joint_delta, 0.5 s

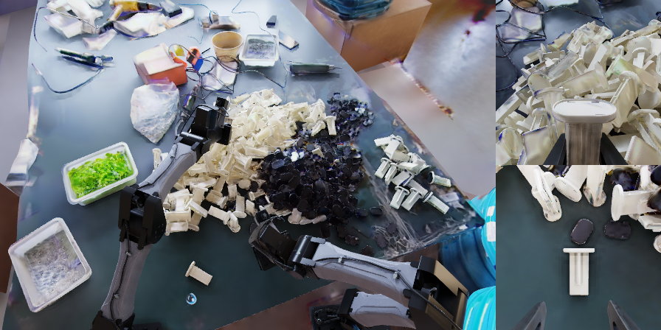R joints 55 70 41 -32 17 31, 198 -100 92, 48 21 -85, 35 -94 -3, 59. L joints -27 145 135 -24 0 -1, 617 1 154, 74 -37 -57, -44 -90 1, 29. Camera -96 -35 944, 57 -3 -82, -8 -100 -2

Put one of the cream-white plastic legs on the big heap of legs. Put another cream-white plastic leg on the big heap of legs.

R500500500500500500501 L500490442566501500480
